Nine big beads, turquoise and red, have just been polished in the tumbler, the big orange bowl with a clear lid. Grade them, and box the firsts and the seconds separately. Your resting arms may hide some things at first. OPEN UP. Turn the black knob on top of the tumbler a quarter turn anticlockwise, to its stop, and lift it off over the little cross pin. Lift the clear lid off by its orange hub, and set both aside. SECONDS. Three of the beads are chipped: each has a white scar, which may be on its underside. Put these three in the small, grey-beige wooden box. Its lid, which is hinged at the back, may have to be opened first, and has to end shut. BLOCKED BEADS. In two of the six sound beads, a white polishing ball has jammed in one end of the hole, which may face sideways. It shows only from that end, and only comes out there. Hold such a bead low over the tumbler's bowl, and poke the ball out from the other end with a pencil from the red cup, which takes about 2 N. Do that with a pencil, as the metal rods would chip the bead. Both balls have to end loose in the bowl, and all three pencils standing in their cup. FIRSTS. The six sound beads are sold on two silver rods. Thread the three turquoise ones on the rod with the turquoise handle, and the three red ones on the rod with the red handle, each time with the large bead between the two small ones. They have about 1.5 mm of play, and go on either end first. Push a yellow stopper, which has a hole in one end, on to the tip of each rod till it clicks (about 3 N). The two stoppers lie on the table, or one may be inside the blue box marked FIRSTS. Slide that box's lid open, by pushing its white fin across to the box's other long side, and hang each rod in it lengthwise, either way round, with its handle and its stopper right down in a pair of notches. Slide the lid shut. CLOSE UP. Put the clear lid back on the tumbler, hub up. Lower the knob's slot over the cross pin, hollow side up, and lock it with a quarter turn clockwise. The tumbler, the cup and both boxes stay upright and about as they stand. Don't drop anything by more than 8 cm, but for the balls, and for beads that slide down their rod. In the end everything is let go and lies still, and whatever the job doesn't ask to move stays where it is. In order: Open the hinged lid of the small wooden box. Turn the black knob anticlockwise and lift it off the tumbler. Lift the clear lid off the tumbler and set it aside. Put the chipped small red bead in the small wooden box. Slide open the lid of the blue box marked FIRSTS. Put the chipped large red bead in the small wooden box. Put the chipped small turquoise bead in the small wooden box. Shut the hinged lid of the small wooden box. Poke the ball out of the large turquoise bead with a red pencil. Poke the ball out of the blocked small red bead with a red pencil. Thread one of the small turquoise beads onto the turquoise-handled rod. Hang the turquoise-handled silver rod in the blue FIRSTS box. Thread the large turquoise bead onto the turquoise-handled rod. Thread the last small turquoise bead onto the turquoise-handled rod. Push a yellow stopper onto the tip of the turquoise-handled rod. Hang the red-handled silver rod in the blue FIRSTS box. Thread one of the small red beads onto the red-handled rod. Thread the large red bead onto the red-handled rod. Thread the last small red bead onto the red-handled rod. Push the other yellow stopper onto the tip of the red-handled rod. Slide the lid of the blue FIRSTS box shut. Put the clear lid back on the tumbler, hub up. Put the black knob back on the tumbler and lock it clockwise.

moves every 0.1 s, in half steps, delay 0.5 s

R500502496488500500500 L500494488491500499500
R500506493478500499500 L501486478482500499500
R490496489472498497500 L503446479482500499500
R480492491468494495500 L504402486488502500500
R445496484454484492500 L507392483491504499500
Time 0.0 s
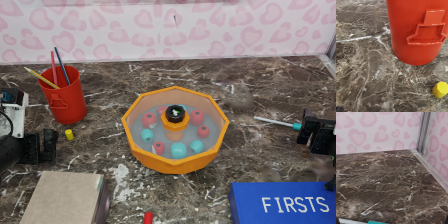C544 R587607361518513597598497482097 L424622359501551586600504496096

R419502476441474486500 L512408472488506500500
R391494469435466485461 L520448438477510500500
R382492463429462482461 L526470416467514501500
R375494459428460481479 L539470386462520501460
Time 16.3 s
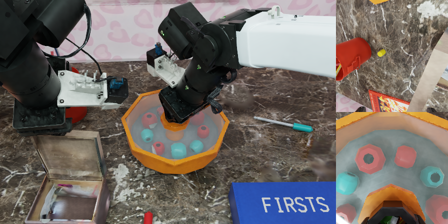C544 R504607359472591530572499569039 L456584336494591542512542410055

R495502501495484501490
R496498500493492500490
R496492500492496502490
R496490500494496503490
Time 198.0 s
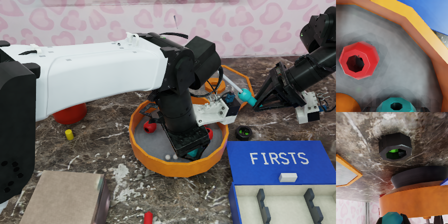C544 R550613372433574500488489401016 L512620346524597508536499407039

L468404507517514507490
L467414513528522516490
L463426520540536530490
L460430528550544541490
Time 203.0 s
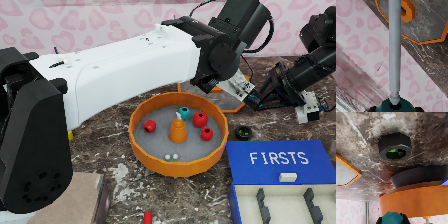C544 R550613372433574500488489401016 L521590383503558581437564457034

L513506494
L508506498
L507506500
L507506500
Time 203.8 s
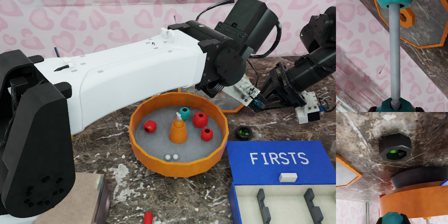C544 R550613372433574500488489401016 L524591381504558581436564458034

R497496501
R497496501
hold
hold
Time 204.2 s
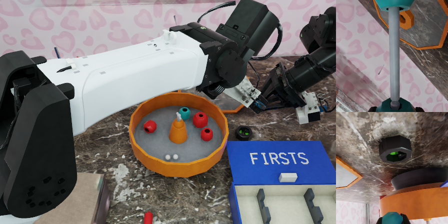C544 R551613372433574500487489401016 L524592380504558581436564457034

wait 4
L500500500
L503502499
L504504500
L507506500
L510510499
R497500498 L511514497
R497500498 L515518495
R495500497 L516522493
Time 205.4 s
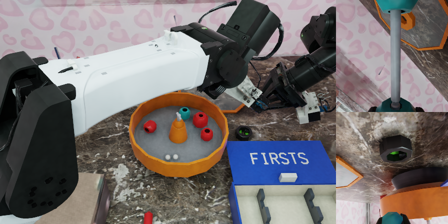C544 R551613372433574501487489401016 L525591381504558581437565457034

R498502496 L512518495
L509516496
L508514498
R501502498 L505514499
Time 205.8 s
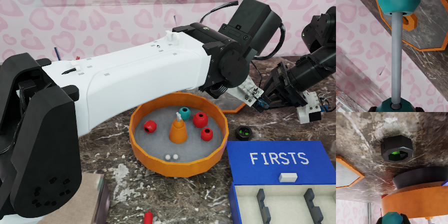C544 R551613373433574501486489402016 L526592381504558582437565457034

R502504497 L505514499
R502504497 L506514497
R502504497 L506514497
R502504497 L501510498
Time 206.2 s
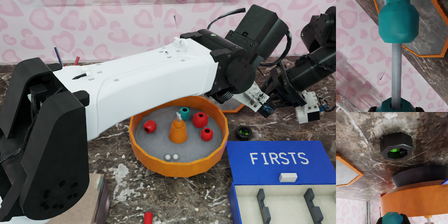C544 R550613373432573501487489401016 L529594380505558581437565458034

R502502497 L497506501
R502502497 L493502500
R502502497 L493500500
R502502497 L492502502
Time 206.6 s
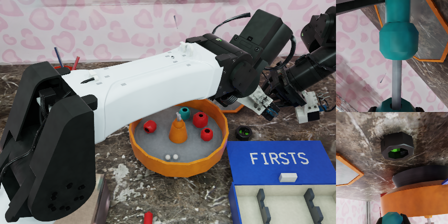C544 R550613373432573501487490401016 L531596379506558581437565458034

R502502497 L492502502
L493500500
L495500501
L495500501
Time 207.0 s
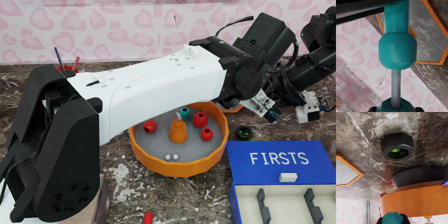C544 R550613373432573501487490401016 L532597379506559581437565458034

L495500501
hold
hold
L498500499498500499514
L497502498498498499512
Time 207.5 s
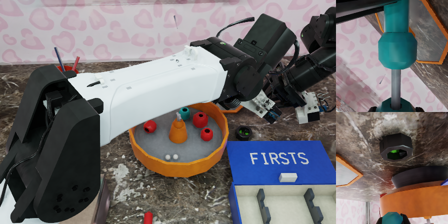C544 R550613372432573501487489401016 L532597379505558581437565457034

L494490478498498499509
L494478459
R500498504 L491470448493496496500
R500498504 L493450440493494489500
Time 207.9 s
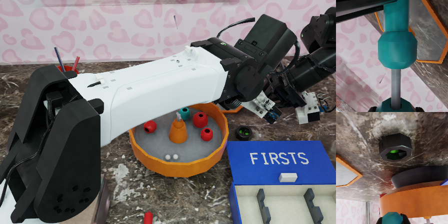C544 R550613372432573500487489401016 L531597379504558581437565457035

R500498504 L490432450491486472500
R500498507 L482434459487476460500
R500498507 L472440472480464444500
R501498505 L474446478474456434500
